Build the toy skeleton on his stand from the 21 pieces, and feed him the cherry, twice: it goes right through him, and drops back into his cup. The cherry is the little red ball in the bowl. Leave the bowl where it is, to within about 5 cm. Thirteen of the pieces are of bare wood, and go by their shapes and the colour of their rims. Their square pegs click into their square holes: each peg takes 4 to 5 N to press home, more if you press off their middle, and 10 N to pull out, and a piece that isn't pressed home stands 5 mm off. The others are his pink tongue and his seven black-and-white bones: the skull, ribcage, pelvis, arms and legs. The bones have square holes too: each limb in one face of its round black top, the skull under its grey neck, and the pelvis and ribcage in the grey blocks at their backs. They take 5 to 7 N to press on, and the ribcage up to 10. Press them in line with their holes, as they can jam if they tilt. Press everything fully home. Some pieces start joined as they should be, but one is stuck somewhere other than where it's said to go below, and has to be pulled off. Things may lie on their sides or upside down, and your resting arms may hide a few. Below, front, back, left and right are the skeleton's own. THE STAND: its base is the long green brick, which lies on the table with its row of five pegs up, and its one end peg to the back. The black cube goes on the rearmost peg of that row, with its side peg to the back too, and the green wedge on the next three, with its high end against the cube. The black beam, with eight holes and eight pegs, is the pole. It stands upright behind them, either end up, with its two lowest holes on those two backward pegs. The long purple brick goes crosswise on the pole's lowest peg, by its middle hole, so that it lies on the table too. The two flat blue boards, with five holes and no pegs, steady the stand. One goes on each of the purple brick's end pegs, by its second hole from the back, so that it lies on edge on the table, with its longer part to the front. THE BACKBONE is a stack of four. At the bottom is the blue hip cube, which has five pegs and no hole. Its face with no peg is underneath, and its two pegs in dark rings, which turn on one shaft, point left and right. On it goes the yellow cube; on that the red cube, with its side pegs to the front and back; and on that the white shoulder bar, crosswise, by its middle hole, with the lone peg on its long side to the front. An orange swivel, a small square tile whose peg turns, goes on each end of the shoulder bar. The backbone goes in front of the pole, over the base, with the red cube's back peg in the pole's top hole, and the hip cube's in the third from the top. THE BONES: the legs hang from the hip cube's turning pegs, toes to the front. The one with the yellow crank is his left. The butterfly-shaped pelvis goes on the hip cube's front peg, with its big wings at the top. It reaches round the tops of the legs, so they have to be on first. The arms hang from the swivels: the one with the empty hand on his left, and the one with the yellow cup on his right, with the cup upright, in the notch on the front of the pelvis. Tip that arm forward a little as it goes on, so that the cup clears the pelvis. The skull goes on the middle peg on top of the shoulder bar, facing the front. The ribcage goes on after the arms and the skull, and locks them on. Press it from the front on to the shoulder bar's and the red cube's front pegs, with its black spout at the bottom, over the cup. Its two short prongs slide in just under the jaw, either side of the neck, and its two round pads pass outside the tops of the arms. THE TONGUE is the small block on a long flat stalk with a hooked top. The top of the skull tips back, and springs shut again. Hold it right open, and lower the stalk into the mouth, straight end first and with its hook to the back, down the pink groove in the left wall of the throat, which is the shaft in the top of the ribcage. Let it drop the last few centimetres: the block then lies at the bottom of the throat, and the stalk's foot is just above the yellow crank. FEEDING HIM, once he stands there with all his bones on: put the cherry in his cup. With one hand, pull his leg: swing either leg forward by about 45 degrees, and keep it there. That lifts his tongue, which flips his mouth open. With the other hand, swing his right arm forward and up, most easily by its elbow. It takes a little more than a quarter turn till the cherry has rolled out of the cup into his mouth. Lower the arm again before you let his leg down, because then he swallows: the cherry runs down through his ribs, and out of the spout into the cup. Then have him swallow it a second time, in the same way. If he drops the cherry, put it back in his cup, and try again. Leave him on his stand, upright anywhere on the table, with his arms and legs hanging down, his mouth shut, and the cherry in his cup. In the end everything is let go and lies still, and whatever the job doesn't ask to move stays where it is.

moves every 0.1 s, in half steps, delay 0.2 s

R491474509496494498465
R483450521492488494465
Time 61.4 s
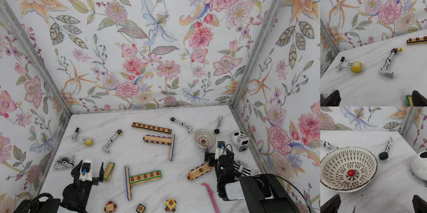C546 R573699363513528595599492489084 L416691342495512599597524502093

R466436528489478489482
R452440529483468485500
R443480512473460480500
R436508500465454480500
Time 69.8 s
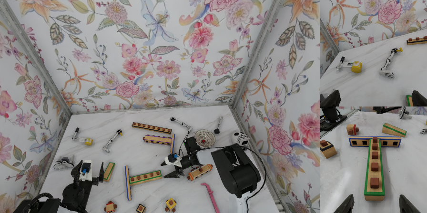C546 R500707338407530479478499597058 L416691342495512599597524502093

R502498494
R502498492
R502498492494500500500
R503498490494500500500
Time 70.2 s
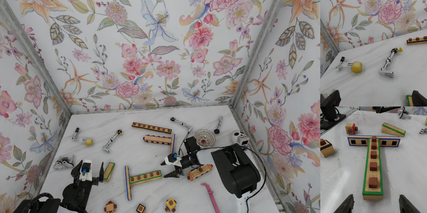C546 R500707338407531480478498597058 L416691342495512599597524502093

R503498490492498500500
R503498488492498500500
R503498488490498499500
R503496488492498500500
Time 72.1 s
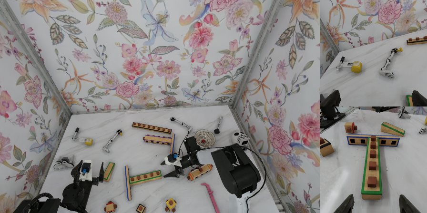C546 R500707339407531480478497598058 L416691342495512599597524502093

R503496488492498501500
R487502487492500500500
R471506482490498499500
R459514477490500499500
R451518477490500499500
R449524479488500499500
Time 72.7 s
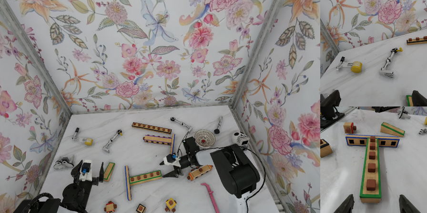C546 R496707338407531480477496597058 L416691342495512599597524502093

R451524485490502499500
R465520488490502499500
R469516488490502499500
R473514490490502499500
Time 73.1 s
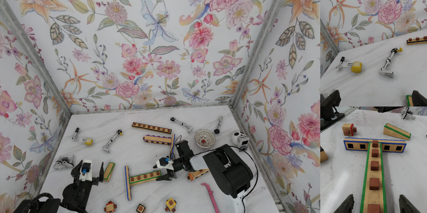C546 R489710335407531479477497597058 L416691342495512599597524502093

R473516488490502497500
R477516487490500497500
R483514489492500498500
R485514489492500498500
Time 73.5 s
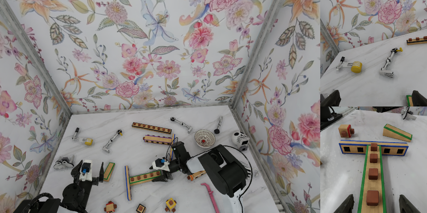C546 R484712335407530479478497597058 L416691342495512599597524502093

R483514489492500498500
R481514487492500500500
R483514489492500500500
R491510491492500500500
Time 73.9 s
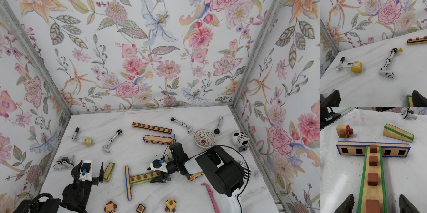C546 R482713334407530480478497597058 L416691342495512599597524502093

R497508492492500498500
R499508492492500498500
R499508490492498498500
R499508490492498498500
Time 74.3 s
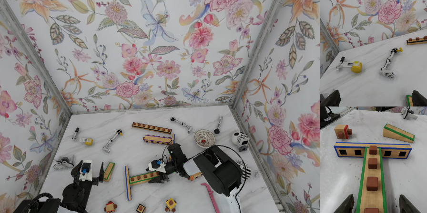C546 R481713334407530480479498598058 L416691342495512599597524502093

R499508490492498498500
R499508490492498498500
R499508490492498498500
R499508490492498498500
R499508490492498498500
R499508490494498498500
R500506492
R500502494
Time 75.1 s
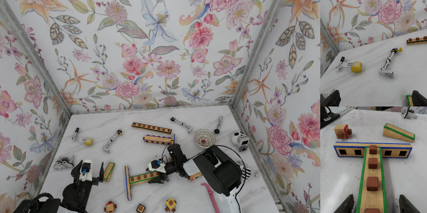C546 R481714334407530480478499598058 L416691342495512599597524502093

R500502496
R500502496
R500502496
R500502496
R500502496
R500502496
R502502496
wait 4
